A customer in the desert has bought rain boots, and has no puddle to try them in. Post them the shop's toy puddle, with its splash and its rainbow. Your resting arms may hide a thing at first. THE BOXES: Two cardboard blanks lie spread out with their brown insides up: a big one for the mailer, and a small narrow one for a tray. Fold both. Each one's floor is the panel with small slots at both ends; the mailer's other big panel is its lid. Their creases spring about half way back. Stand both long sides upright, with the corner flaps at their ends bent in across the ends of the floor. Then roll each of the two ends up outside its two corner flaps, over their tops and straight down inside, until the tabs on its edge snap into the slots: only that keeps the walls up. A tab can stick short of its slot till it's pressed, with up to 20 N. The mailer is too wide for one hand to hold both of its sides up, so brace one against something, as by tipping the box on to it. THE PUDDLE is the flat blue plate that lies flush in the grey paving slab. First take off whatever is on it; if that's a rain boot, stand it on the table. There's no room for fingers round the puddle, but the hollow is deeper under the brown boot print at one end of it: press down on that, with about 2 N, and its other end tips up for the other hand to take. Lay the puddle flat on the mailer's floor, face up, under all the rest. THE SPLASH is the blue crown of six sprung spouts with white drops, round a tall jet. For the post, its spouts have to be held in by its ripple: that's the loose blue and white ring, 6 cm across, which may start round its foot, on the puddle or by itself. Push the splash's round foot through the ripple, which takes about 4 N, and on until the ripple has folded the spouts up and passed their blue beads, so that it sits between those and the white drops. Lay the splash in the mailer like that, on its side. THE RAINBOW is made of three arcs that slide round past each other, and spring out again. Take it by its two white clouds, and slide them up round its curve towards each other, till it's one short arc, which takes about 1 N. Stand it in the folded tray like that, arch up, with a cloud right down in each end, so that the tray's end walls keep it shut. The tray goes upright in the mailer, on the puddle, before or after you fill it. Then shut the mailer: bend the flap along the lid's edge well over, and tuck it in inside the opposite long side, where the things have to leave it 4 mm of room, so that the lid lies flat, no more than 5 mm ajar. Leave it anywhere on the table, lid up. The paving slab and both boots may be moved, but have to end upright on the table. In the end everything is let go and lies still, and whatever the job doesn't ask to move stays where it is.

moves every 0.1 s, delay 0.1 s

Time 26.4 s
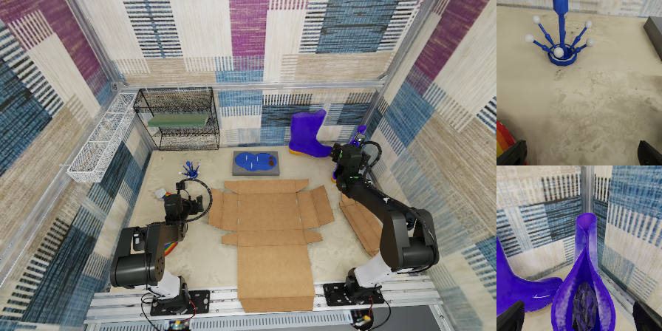C551 R605652402548522585586508449091 L436706372503550587600491502093

R490521470490501499500
R492521472490502499500
R490522470490501499500
R493519475491501499500
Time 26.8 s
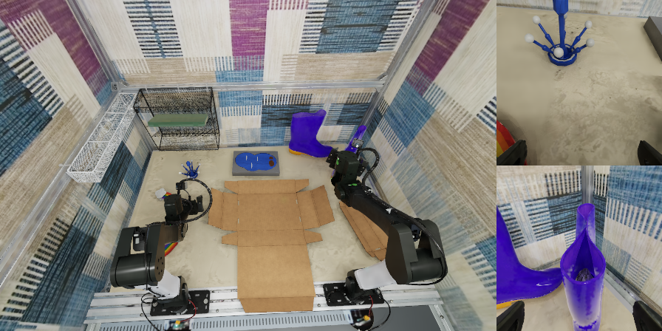C551 R602653396548522585586508449091 L436706372503550587600491502093

R495520478491501498500
R496522481491502498500
R495524481490501498500
R496522482491501498500
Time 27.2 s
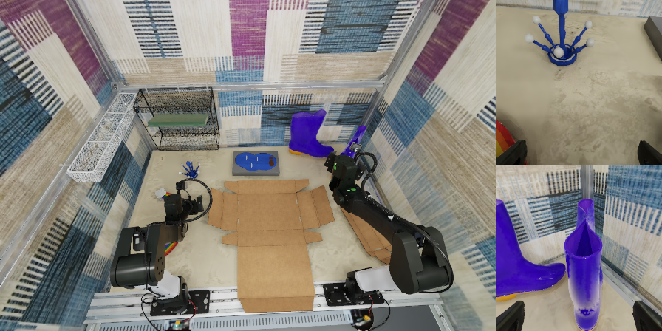C551 R598654391548523585586508449091 L436706372503550587600491502093

R497520482491501498500
R497520483491501498500
R497520483491501498500
R498520484491501498500
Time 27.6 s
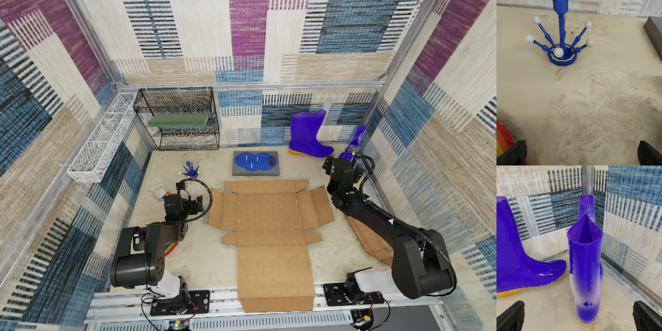C551 R597654389548522585586508449091 L436706372503550587600491502093

R500520486491501498500
R502519488491501498500
R502519490490501497500
R502519490490500497500
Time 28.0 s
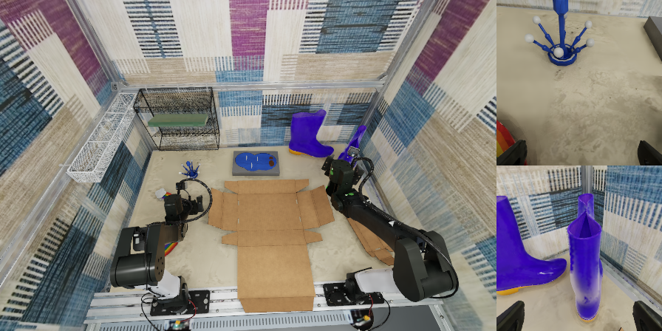C551 R596654388549522584585509448091 L436706372503550587600491502093

R502519490490500497500
R501519490491500497500
R501519490490500497500
R501519490490500497500
R501518491491500497500
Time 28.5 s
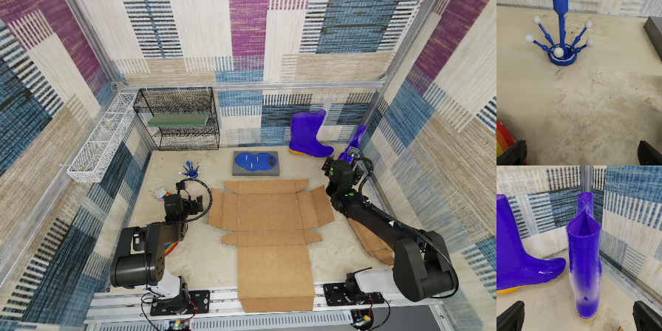C551 R596655388549523584585508448091 L436706372503550587600491502093

R501517491491500498500
R501517491491500498500
R501517491491500497500
R501517491491500497500
R501517491491500497500
R501517491491500497500
R501517491491500497500
R501517491491500497500
R501516492491500498500
R501513494493500498500
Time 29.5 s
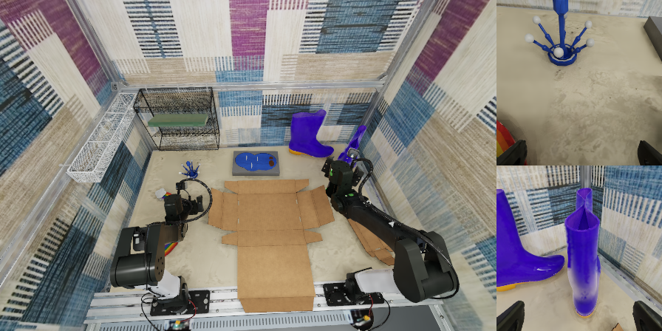C551 R597657387549525583585506448091 L436706372503550587600491502093

R501509496495500499500
R501506497497500499500
R501505497
R501505498
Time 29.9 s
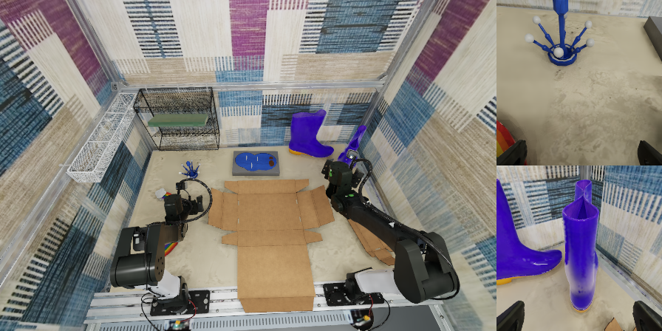C551 R597658386550527583585504448091 L436706372503550587600491502093

R500504498
R501503498
R501503498
R501504498
R501504498
R501504498
R500503499
R500503499
R501503499
R500503499
R500503499
R488503502495488498500 L509471499499501501500
R475503505493476497500 L518442497498502501500
R463510508491466496500 L527423494498504502500
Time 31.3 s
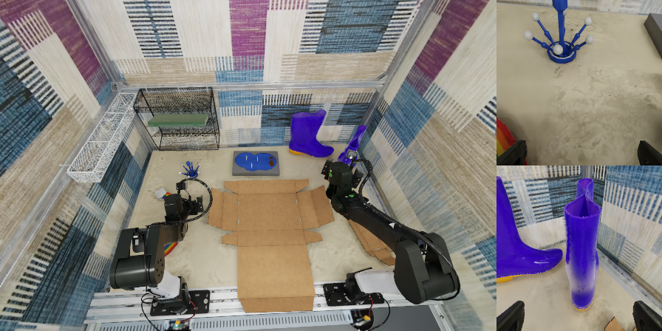C551 R594658386544528585589503454091 L438701371504551586600492501093

R457517510489460495500 L530423489497504502500
R454527513488458494500 L532451478489503502500
R450531515488456494500 L533471471483503502500
R447531515489455495500 L536477470482503503482
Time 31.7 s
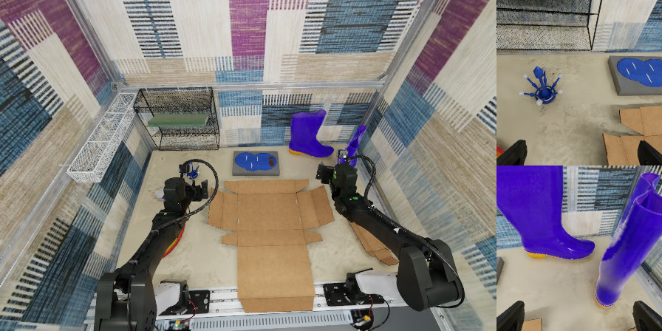C551 R583662389513534593599497487091 L451674370510547588599494492093

R446531514489454495500 L537474470485503504482
R445524512490454496494 L535484473487502504467
R445516512492454497494 L531495475489501504477
R445514510493453497489 L527508478490500504465
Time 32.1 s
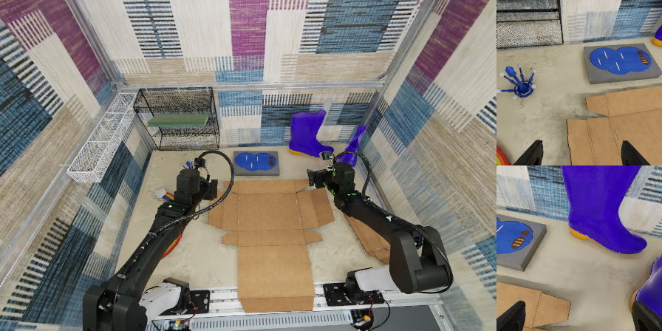C551 R571671392482545588597494523088 L464665365515555582599496485059

R447518507492453497493 L527513482491500504476
R447523503490453497489 L528520484493500504466
R448524500489454497492 L530526486494500504478
R447524497489454498489 L530538486495501503480
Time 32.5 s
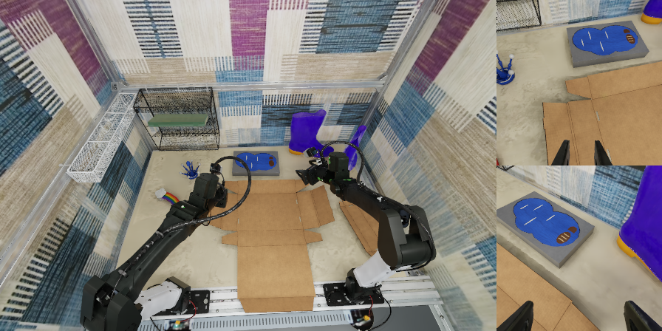C551 R554676397448553567576494564072 L477670358517563575598499479008

R447526493488454498492 L529553486494501503491
R448527490487454498489 L517541492496499502500
R449529486486454498493 L507519499
R453530483485454499494 L501497505504496498500
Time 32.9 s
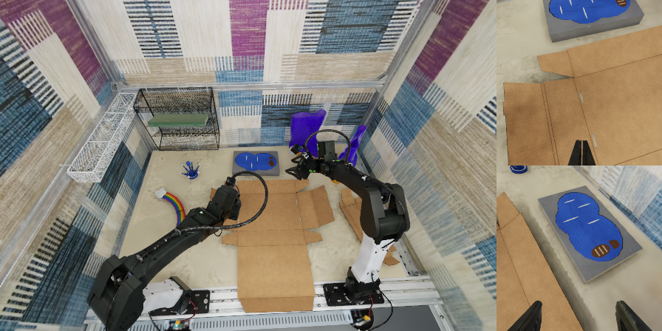C551 R541680401431559542549495587061 L484685353517570569597501475000

R456531480484455499500 L499493505504496498500
R469533476484464500500 L499496502503497499500
R480535470484474501500 L499497501
R492533466485483502500 L499498500
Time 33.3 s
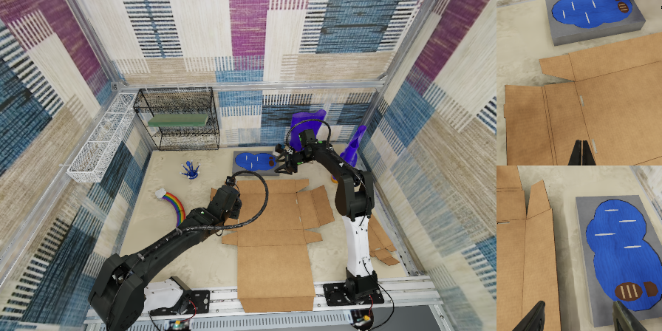C551 R528689403424565508510500599057 L484684354516568571597501477000

R496527472488489503500
R497517481491493504500
R496511485492495505500
R496511486491496505500
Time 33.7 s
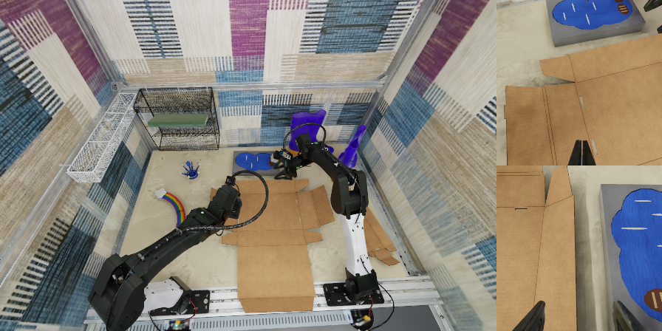C551 R528693399425566501503502600057 L484684354516568572597501477000

R496511486491497504500
R496511487491497504500 L499498500
R496511487491497504500 L499497500
R496511487491497504500 L500497500
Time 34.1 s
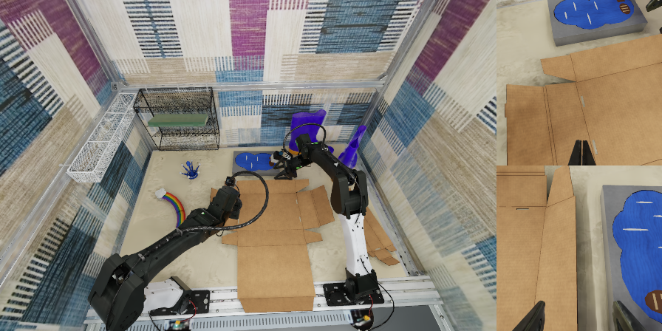C551 R528693399425566501503502600057 L484684354515568572598501478000

R496511487491497504500 L500498500
R497511487490498504500
R496511487490498504500
R496511487490498504500
R496510487490498504500
R496511487490498504500
R496510487490498504500
R496510487490498504500
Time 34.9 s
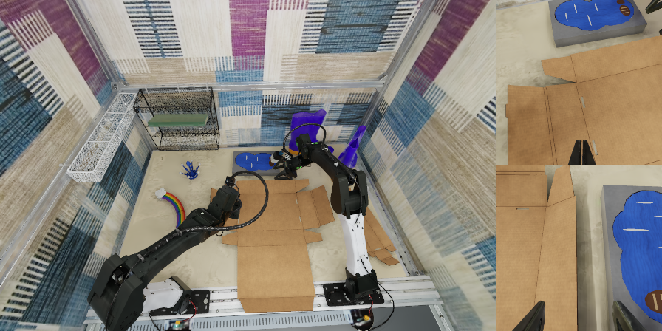C551 R528693399425566501502501600057 L484684354515567572598501479000

R496511487490498504500
R497511487490498504500
R496521482487498504500
R495529478485498504500
R495534475483499504500
R494532476484499504500
R494523482487499505500
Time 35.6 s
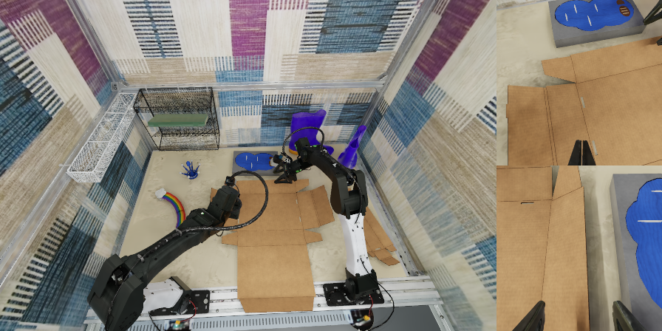C551 R528700395425567496502508600057 L484684354515567572598501479000

R495519487488499505500
R495519489488499505500
R496520489488500505500
R496519490488500505500
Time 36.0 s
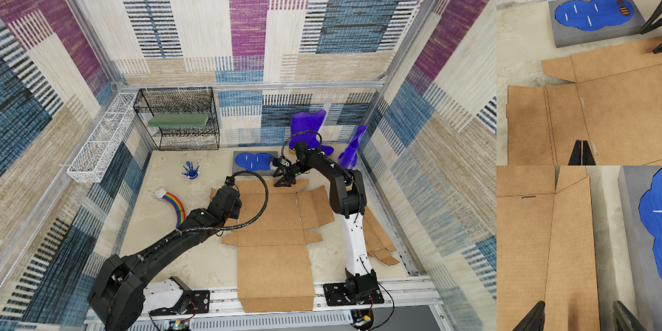C551 R528704395425566494502511599057 L484684354515567572598501479000

R496513491490500505500
R497511492490500505500
R498511495490499505500
R499510497490499505500
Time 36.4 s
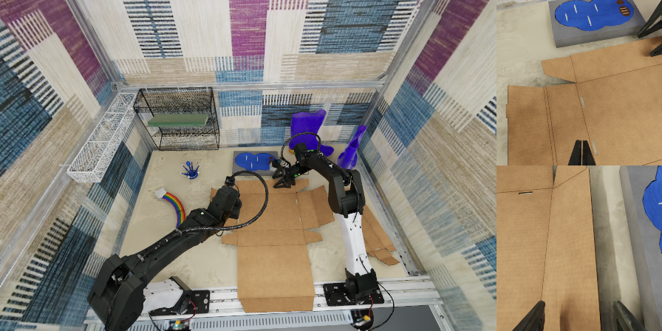C551 R527706395425566494502512599057 L484684354515567572598501479000

R499508495491499505500
R499506491491499505500
R499504489491499505500
R499504489491499505500
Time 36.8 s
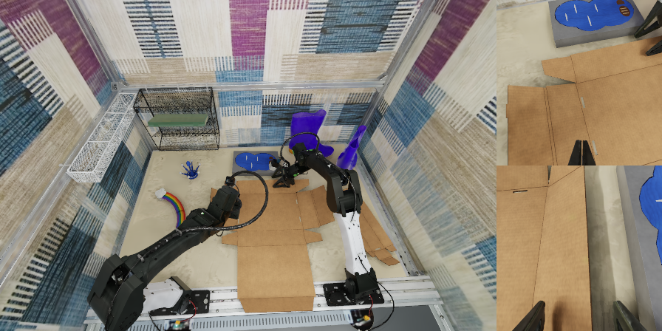C551 R527707397425566493502512599057 L484684354515567572598501479000

R499504489491499505500
R499504489491499505500
R499505489491499505500
R499505491492499504500
R500503494495500503500
R500500496497500502500
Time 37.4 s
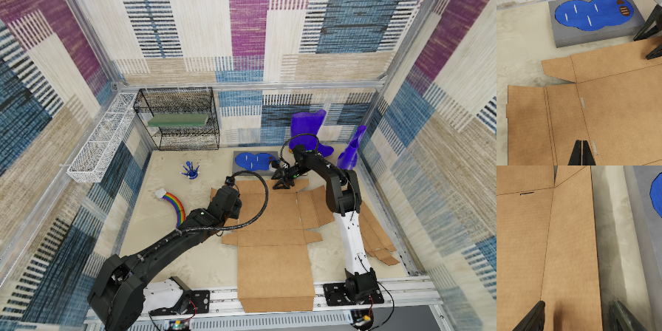C551 R527708395424564489501518598057 L484684354515567572598501479000

R500499497497500502500
R500499497497500502500
R501499498498500502500
R500499498498500502500
R501499498498500502500
R501499498498500502500
R500499498498500502500
R500499498498500502500
R501499498498500502500
R500495497498500502481
R500490497498500502481
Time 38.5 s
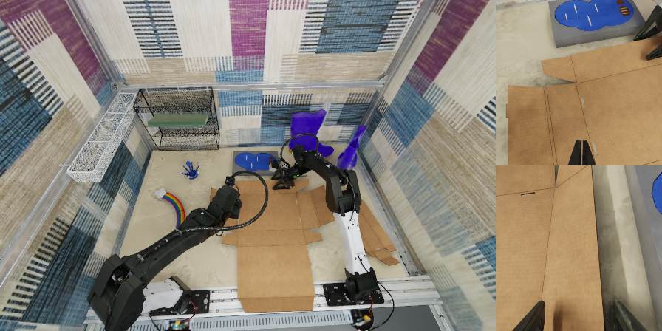C551 R527708395424564489501518598052 L484684354515567572598501479000

R500484496498500502477
R500477495498500502487
R500472495498500502481
R500467495499500502487
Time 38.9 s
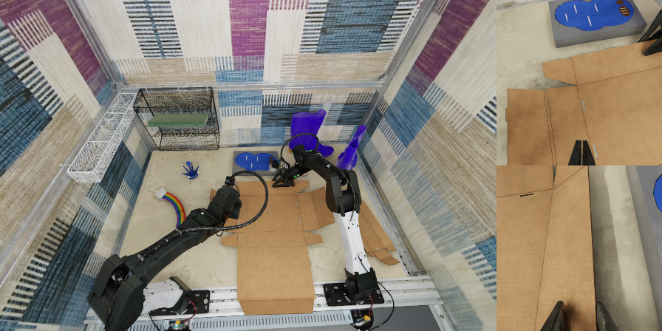C551 R527707394423563488501521598022 L484684354515567572598501479000

R500467495500500502478
R501471496501500500483
R502481498503500499489
R502495504505500498495
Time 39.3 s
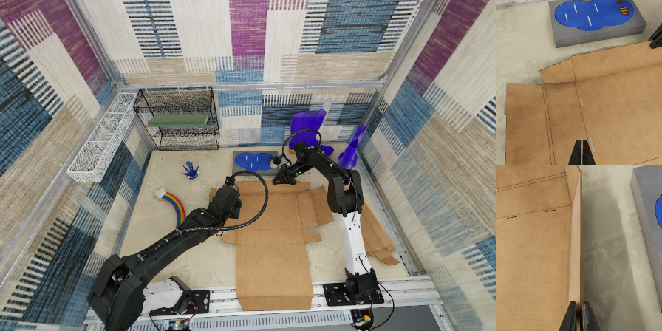C551 R526699392422560485501525597004 L484684354515567572598501479000

R503502504505500498500
R503505502504500498500
R503506501504500498500
R503506501503500498498
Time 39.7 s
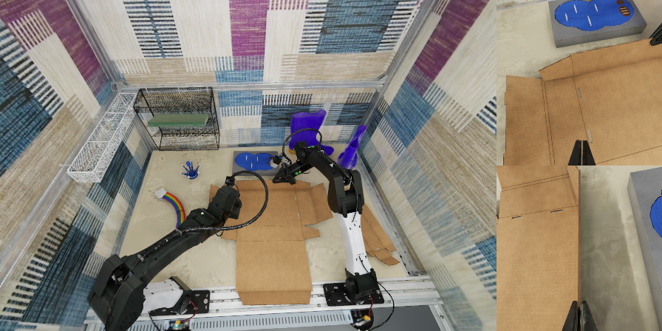C551 R526699392421560486501524597003 L484684354515567572598501479000

R503506501503500498498
R503506501502500498498
R503506501502500498498
R503506501502500498498
R503506501502500498498
R503506501502500498498
R503506501502500498498
R503506501502500498498
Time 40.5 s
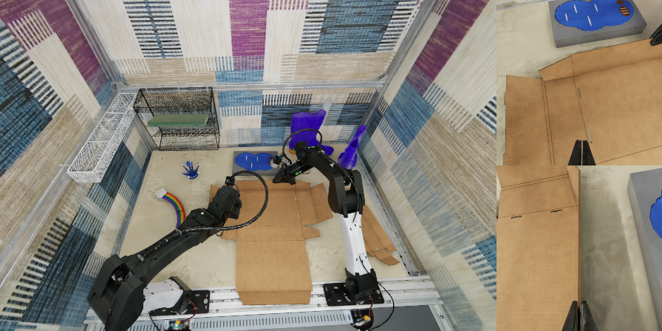C551 R526699392421560487501523597003 L484684354515567572598501479000

R502506501502500498498
R502506501
R502506501
R502506501
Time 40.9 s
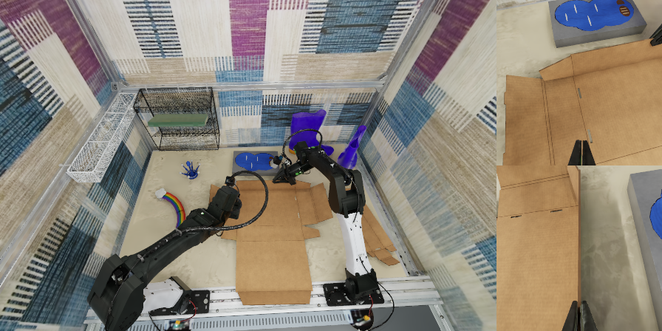C551 R526699392421560487501522598003 L484684354515567572598501479000

R502505501
R504495509503501498498
R506484516506503498498
R508479522508504498498
R510477525509506498498
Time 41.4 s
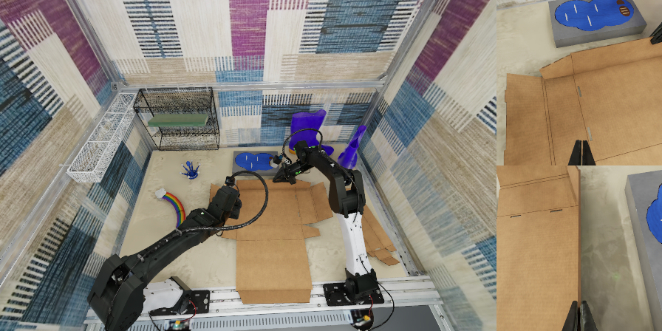C551 R527697394422562490502518598003 L484684354515567572598501479000

R511477525509507499498
R511478523509507499498
R509474524510507499498
R509471525511507499498
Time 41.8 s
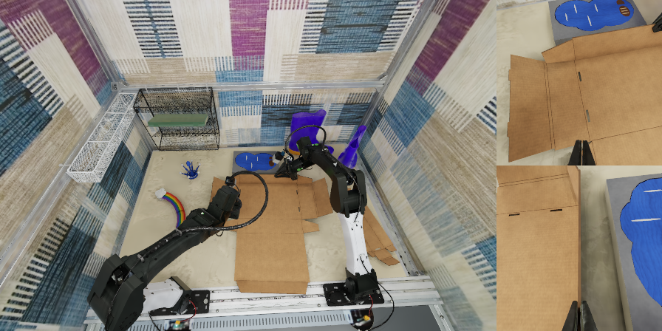C551 R529696399422563496506513599003 L484684354515567572598501479000

R508467525511507499498 L506514500
R507464525512507499498 L512527500
R507462524512507499498 L516539501
R506462522511507500498 L516545503
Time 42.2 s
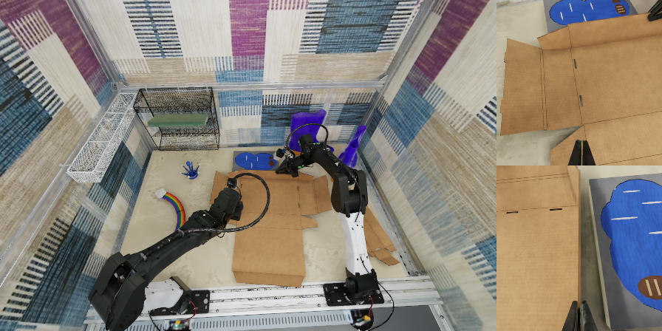C551 R531695403423564504511507599003 L487687353517567572597501477000

R506461522511506500498 L516542505
R506461522511506500498 L515535507503497498500
R507458524512507500498 L514535507503497498500
R508456529514508500498 L511536508503496498500
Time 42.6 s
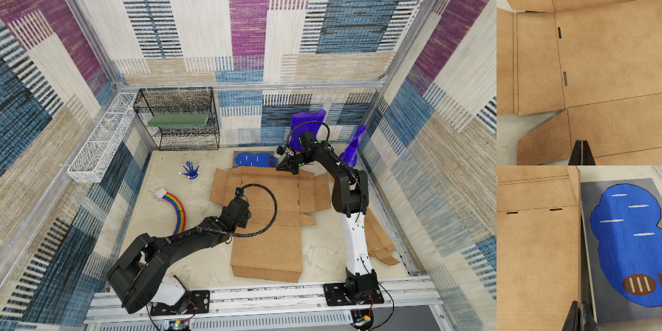C551 R531693406424564507513504599003 L492702353516570570597502475000

R508458528514508500498 L507527507503497498500
R504453517521508498498 L503524505503497498500
R500450503528507497498 L501521505504497498500
R498441495534507496498 L500524505503497499500
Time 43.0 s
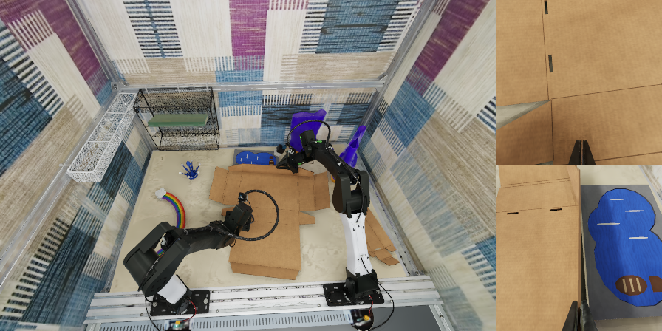C551 R532691406425565513515499599003 L494711354517569570597501476000

R496435496538505496498 L498527503502497500500
R491435495537503497498 L498518503
R491441490535502498498 L498509503502498499500
R494452495527502499498 L497507500
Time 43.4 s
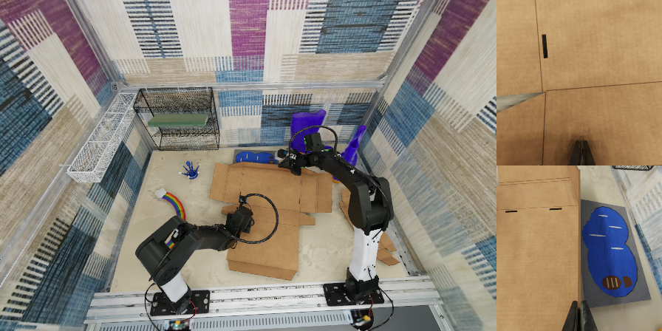C551 R531678397429561535517467593003 L495717355517567572597500477000

R494451492527502499498 L496508499
R494449489528502498498 L496508499
R495455488524501498498 L496509498
R493453483526501498498 L495509498
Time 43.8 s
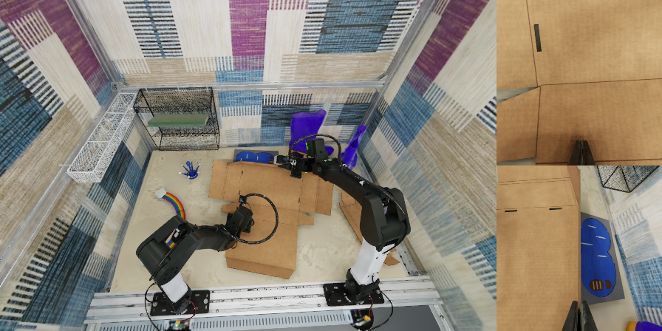C551 R529671390431555547517449584003 L495716355517566573597499477000

R492456478529500498498 L495509498
R492460470531501497498 L495509498
R491458467533500496498 L495509498
R490463466533501496498 L496509498
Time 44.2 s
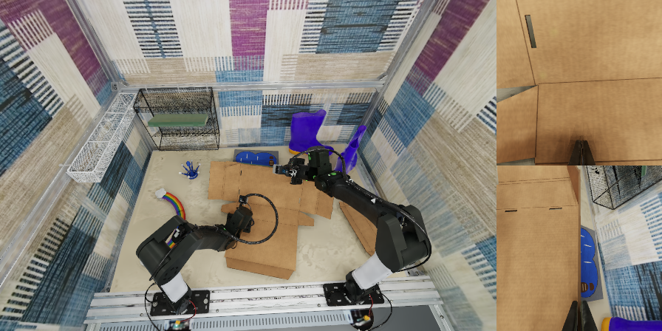C551 R528666381433547557514432572003 L495716355518566573597499477000

R491469465533501497498 L496509498
R494474478525501498498 L496509498498499502500
R494479478524502498498 L495509498498499502500
R493483475525502498498 L495509498498499502500
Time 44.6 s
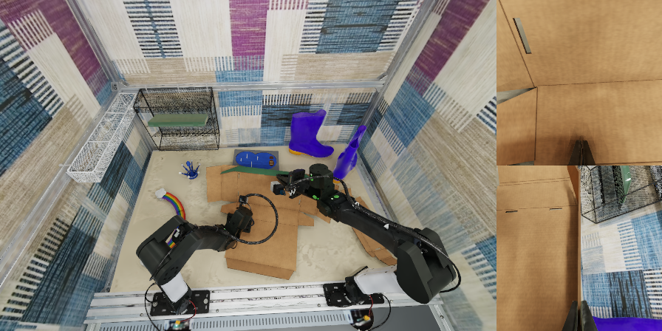C551 R525663368434534566510416553002 L495716355518566573597499477000

R495483478521501499498 L495509498498499502500
R494485475522501499498 L495509498498499502500
R493491473523501498498 L495509498498499502500
R495491477520501499498 L496509497498499502500
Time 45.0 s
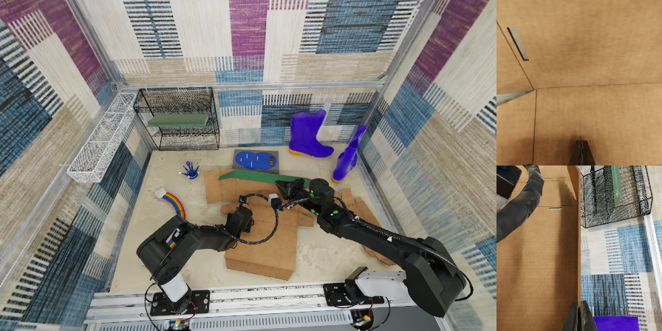C551 R523666358435522573506406534003 L495717355518566573597499477000

R495498483518501500498 L496508497498499502500
R495505489515501500498 L496507496498499502500
R495511492512501501498 L496507496497499502500
R495512496508501501498 L496507496497499502500
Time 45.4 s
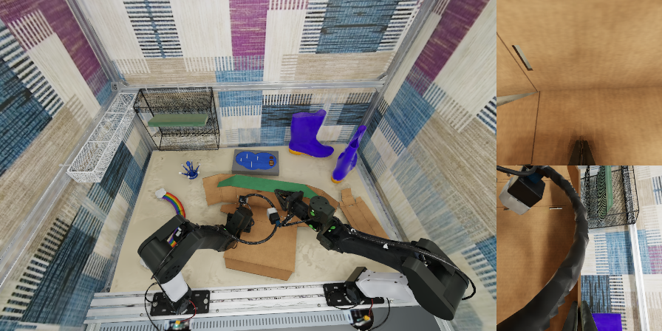C551 R523670352435512575506402520003 L495717355517565574598499478000

R495507498504500500498 L496506497497500502500
R495504498 L497506497498500502500
R495503498 L497491497498501503500
R495503498 L497475497498503504500
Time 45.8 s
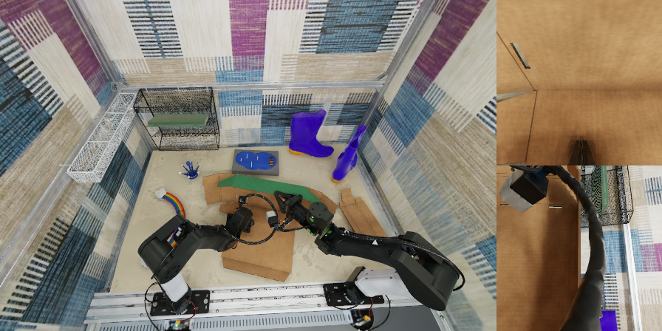C551 R522671353436508577507401516003 L495717355516566574598500479000

R496503498 L496461498499503505500
R496502498 L500458501501504503500
R496502498 L496464501504509507500
R496502498 L489476498505514513500
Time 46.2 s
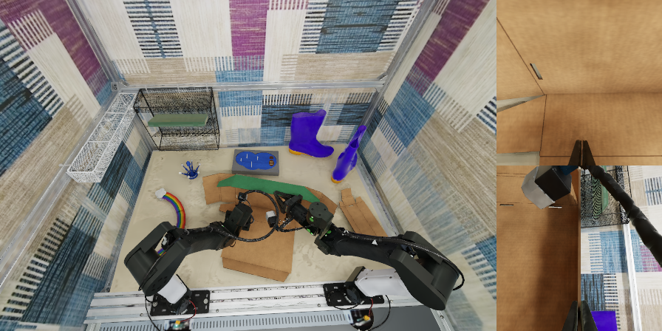C551 R522671353436508577507401516003 L494709354516566573597502477000

R496503498 L485483497507518517500
R496503498 L485486496508520518500
R496503498 L487489496509522519500
R496502498 L490487498510523519500
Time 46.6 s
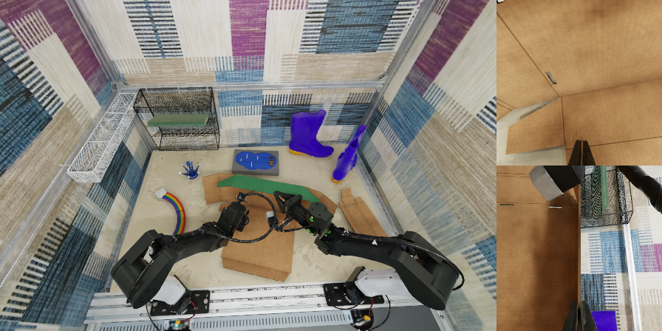C551 R522671353436508577507401516003 L487706353517566573590520461000

R496502498 L491485499512523518500
R497503499 L492483500513523517500
R498502499 L493483501513523516500
R498502499 L493483501513524516500
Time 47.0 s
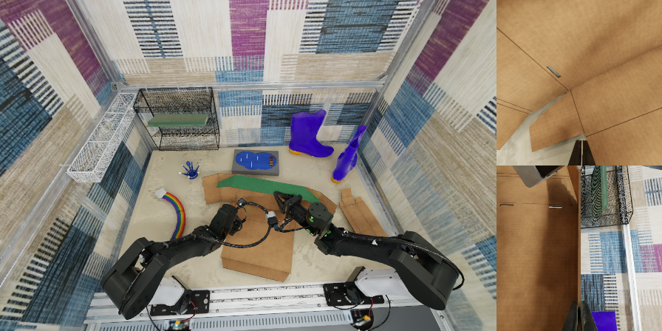C551 R522671352436508577507401516003 L482707351519565573577536448000

R498502499 L494483501513524516500
R497502499 L494483500513524517500
R497502499 L495483500514525517500
R498502499 L495484500514525517500
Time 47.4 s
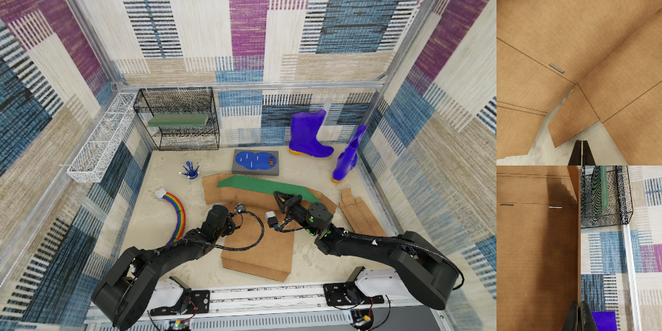C551 R522671352436508577507401516003 L477706351522563574558552438000

R498502499 L494485499513525517500
R498502499 L494486498513525517500
R498502499 L494486497513525517500
R498502499 L494488496513525517500
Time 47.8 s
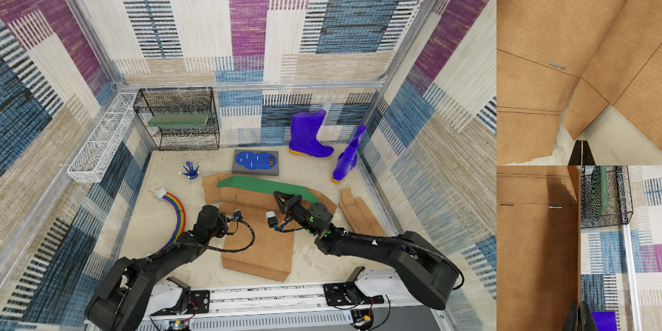C551 R522671352436508576506401516003 L471704351527561574531568433000

R498502499 L495488496512526517500
R498502499 L495489495512526517500
R498502499 L495490494511526518500
R498502499 L495493492511526518500
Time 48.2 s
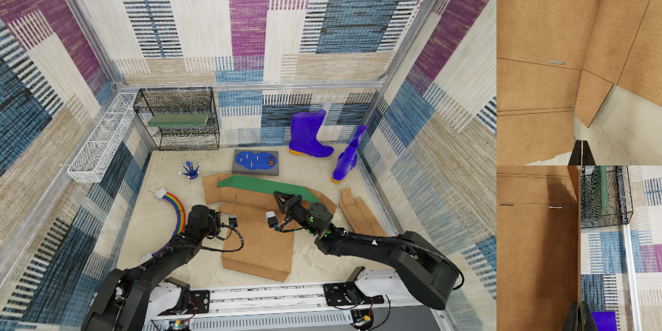C551 R522671352436508576506401516003 L466702351531560574509576435000

R498502499 L495496492510526518500
R498502499 L495500492510526518500
R498502499 L500505493508522514500
R499502500 L504507494506517509500
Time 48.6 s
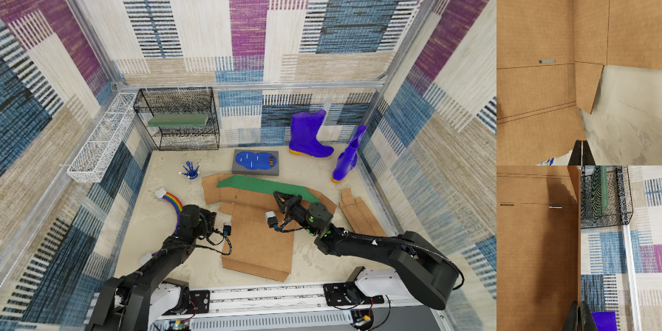C551 R522671352436508576506401516003 L461703350535560572480580443000

R499502500 L507508495504512504500
R499502500 L506504499504508502500
R500502500 L505500502505506500500
R500503500 L505499503505505500500
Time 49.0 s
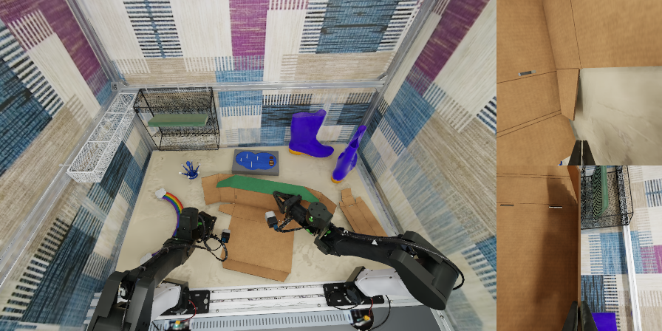C551 R521671352436508576506401516003 L462708348537563569472578444000

R500503500 L505499503505504499500
R500503500 L505499503505504499500
R500502500 L505496503505504499500
R500502500 L505493503504504499500
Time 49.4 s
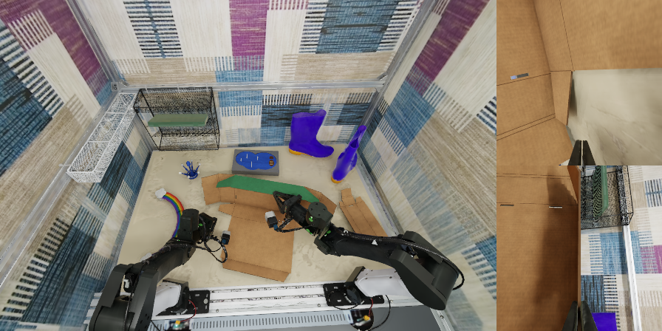C551 R521671352436508576506401516003 L462710348537562569470578445000

R500502500 L505491503504503498500
R500502500 L504491503504503498500
R500502500 L504492502503503498500
R500502500 L504493502503503498500
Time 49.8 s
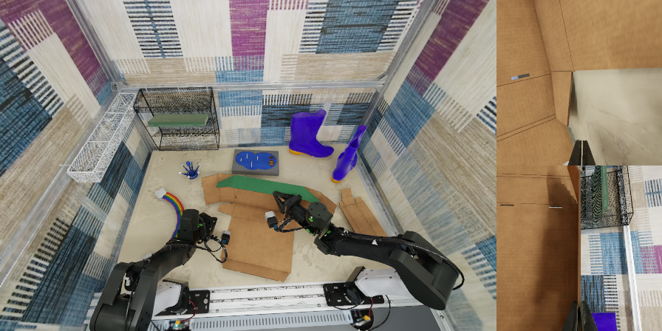C551 R521671352436508576506401516003 L462710349538561569470579447000

R500502500 L504493501503503498500
R500502500 L504493501503503498500
R500502500 L504494501502503498500
R500502500 L504494501502503498500
